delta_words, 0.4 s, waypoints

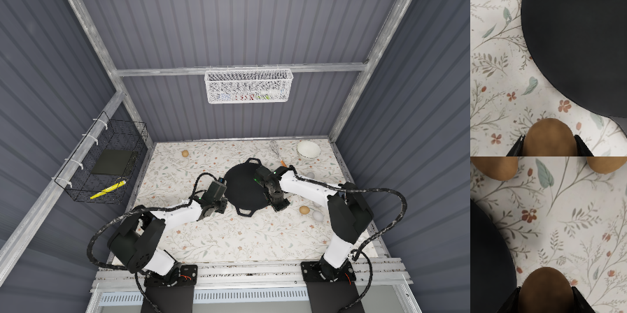R 174 812 389, 16 98 7, 46 -2 -89, 41. L -89 835 425, 15 82 55, 95 3 -31, 41. Camera 890, -1 77 64, 100 2 0

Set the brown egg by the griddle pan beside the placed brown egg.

R left 94 down 1 near 36 tipaway 2 ccw 17 tipleft 2 close 3 L left 68 up 11 away 154 tipaway 3 ccw 7 tipright 2 close 4
